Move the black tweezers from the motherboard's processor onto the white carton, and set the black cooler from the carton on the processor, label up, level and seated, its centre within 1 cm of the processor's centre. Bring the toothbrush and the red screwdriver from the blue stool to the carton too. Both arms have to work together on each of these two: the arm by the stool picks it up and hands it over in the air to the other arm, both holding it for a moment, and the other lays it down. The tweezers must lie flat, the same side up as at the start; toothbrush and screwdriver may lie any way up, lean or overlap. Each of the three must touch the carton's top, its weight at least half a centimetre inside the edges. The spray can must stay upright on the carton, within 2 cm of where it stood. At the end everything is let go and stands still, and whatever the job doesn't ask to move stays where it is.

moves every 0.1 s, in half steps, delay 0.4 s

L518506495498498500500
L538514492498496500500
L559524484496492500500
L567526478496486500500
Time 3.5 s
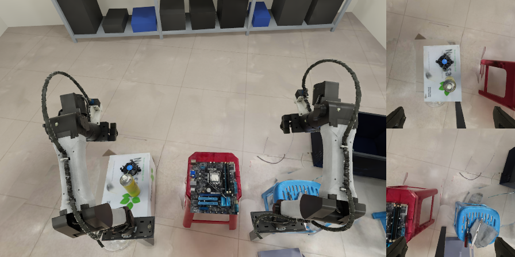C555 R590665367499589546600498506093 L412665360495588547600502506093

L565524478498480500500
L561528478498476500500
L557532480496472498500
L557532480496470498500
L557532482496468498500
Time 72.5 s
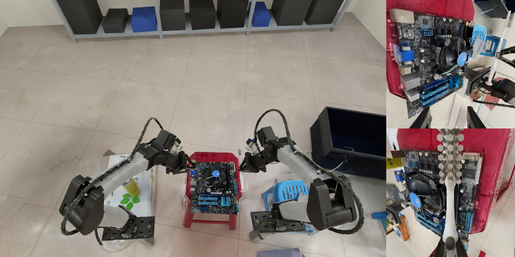C555 R544718346444583498583556497011 L494708343569573502572431508039

R396476543507502520500 L502490500
R394476543507502520500 L500492500
R396478541509502519500 L498496500
R420480539509502515500
R430480536509502515500
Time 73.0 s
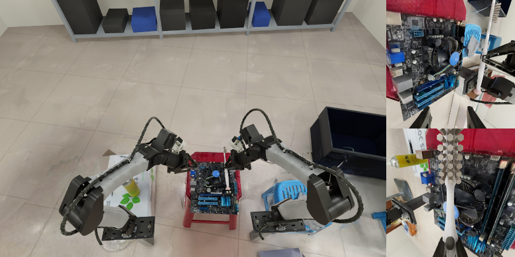C555 R529716347438579496579562499011 L496706343571570502570429505039

R436480534509502513500
R434482530509500513500
R440484528509500511500
R450486529509502509500
R456486529509502509500
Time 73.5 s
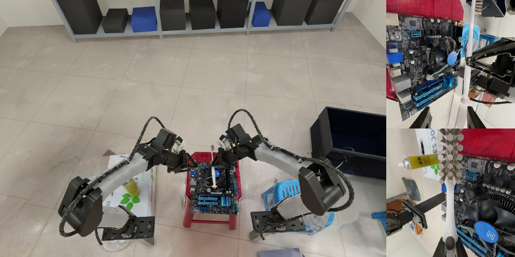C555 R514715349433574495575567499011 L496705343572569503569428504039

R458486527509502509500
R458488527509502509500
R457488525509500509500
R458488527510500507500
R462486526510500507500
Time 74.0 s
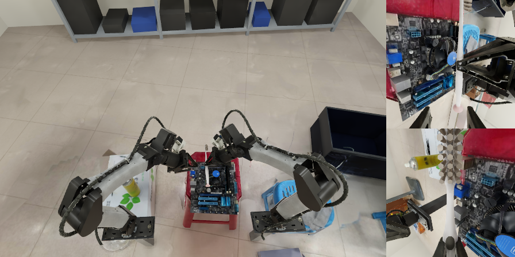C555 R507714350431572494573569499011 L496705343572569503569428504039

R468486526510500507500
R474488526510502507500
R476490526510502505500
R476492526510502505500
R477492523510502505500
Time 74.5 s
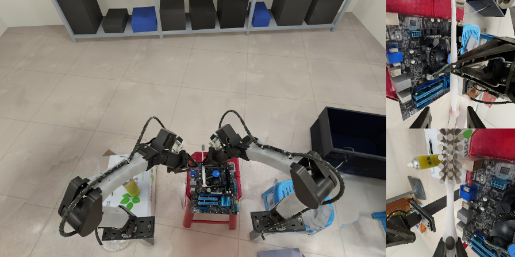C555 R504714350430571494572570500011 L496705343572570502569428504039

R481492521508502505500
R487492517506502504500
R493496510
R496500504
hold
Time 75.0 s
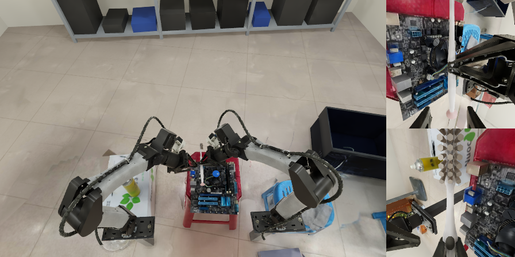C555 R502713351429570495570571501011 L496705343572570503570428504039

R502502498
R502502498
R502504498
R502502498
R502502498
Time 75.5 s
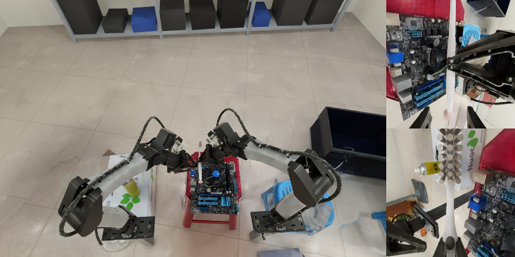C555 R500712353428569498569572502011 L496705343572570503570428504039

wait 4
L510508505502502500500
L521516511504502500500
L521516513
L523524513
L523524513502500500500
L525526508
L520526507
L516524507
L512526505
L514530503
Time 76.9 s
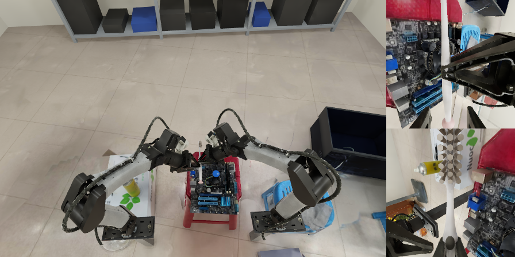C555 R501713353428570497569572502011 L499707344572569503570428501039

L512530501
L510530499
L506528502
L504526502
L502524504
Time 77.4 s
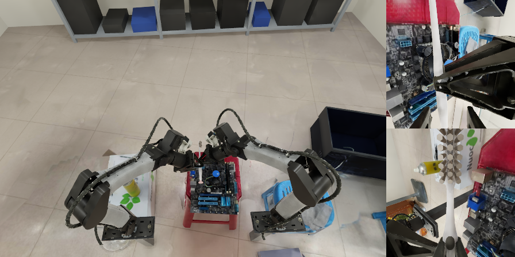C555 R501713353428570497570572502011 L502708345572569504569428499039

L502524502
L502524502
L502524504498498502494
L500520504498498502494
L500512502500498500488
L500504500500498500488
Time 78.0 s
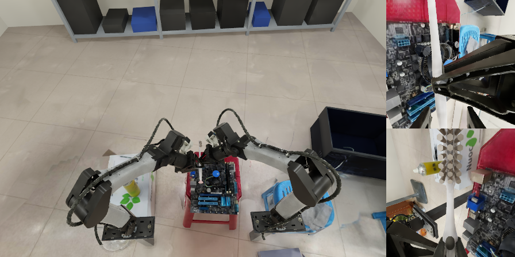C555 R501713353428570498570572502011 L503709344572569503569428500039

L500500500500500500488
L498498498500500500488
L498498498500502500489
L498500496498502500491
L500500496498502500493
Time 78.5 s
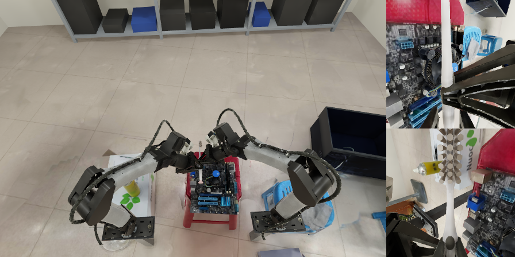C555 R501713353428570498570572502011 L503712345572569504569428501024

L500498494498502500494
L500498494498502500495
L500498496500502500495
L500498496500502500504
L500498496
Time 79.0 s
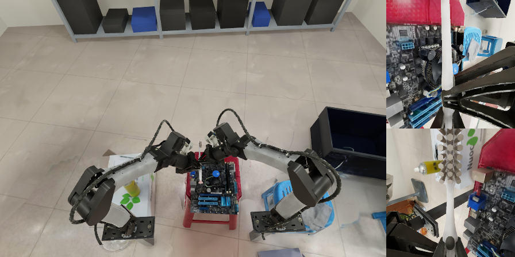C555 R500713353428569497569572502011 L503712345572570504570428501009

hold
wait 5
R502500502502500500530
R502500502502500500530
R502500502502500500518
L502494506502498498504
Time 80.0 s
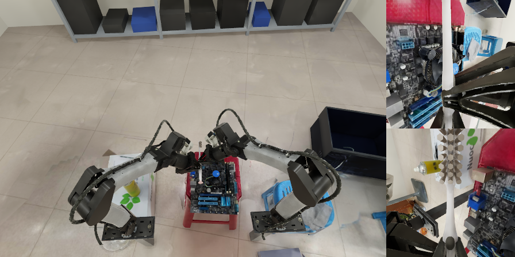C555 R500713353428569497569572502011 L503712345572570504570428501009

L502494506
L504494506502498498504
L502494506
L502494506
R514488501 L502494506
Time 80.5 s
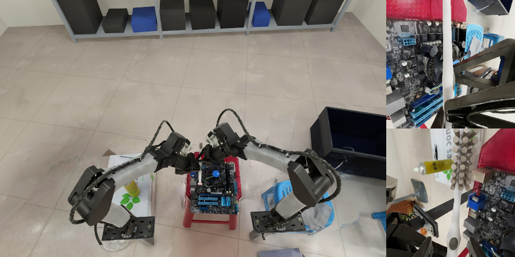C555 R501713353428570497570572502040 L503713344571570502570429501009

R528474500 L502494506
R548454499 L502496506
R562438498 L502498504
R558438496
R556436493 L484504505500496502500
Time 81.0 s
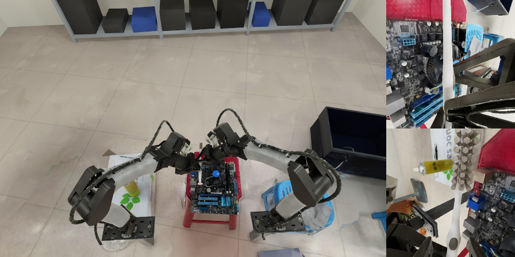C555 R501712353428570498570572503040 L503712344571570503570429501009

R559438488494494500500 L466508506500492504500
R553448485492494499500 L462510502500492506500
R547452483492494500500 L438528508497488510500
R539458480492494500500 L423546511495484514500
R525472480492494500500 L409560518491480521500
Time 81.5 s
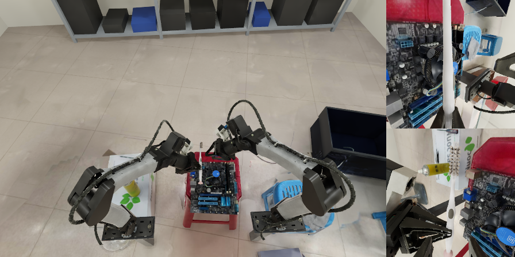C555 R512702355428570501570572503040 L503711345572569504569428501009

R513478483494496502500 L409564520491480521500
R503486486496496502500 L415562523493480522500
R501486488 L415566525493478522500
R500486492 L418570527492478525500
R500486492 L418574527488476525500
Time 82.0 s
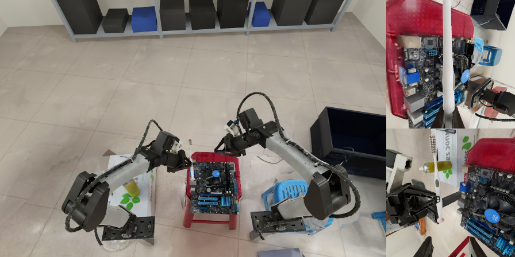C555 R520695355429570499570571503040 L492714350569571512571430509009

R500488496 L420580529486474525500
R500490498 L422584529484472525500
R500494500 L422584529484472525500
L424582531486470525500
L424580533483468523500
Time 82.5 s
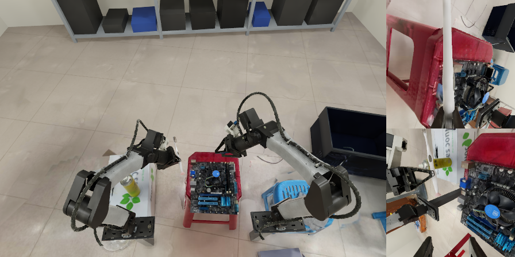C555 R520695353429570497570571502040 L478721359560577522574436522009

L424576535483466523500
L424576537483464521500
L426572541485464521500
L426570541485462521500
L426570539483462521500
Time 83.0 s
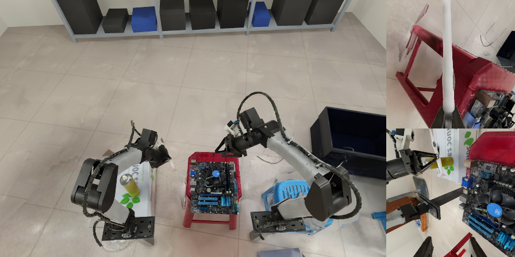C555 R520694353428570497569572502040 L466731366547584526575446538009

L424572535481462519500
L424576531479462519500
L423578523477462519500
L423582517475462518500
L423582513475462518500
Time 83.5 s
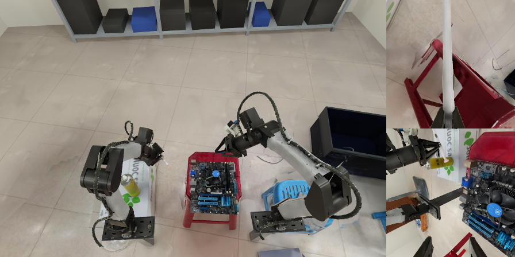C555 R520694353428570497569572502040 L453744375531591528568459560009

L420584509475462516500
L422584501473464516500
L422586497473464514500
L421586491471466514500
L423588483471466512500
